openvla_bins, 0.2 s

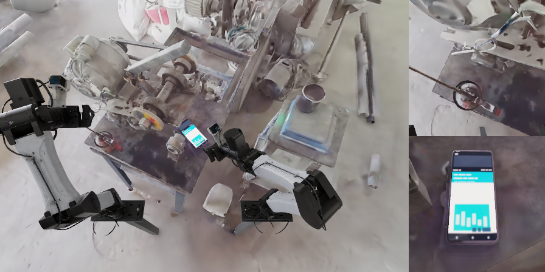R 37 31 972, -55 -21 81, 74 -57 35, 92. L -414 -71 730, 0 -18 98, 100 0 0, 95. Camera 978, 1 -48 -88

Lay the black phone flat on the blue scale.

126 131 129 126 129 126 252 128 128 128 128 128 128 255
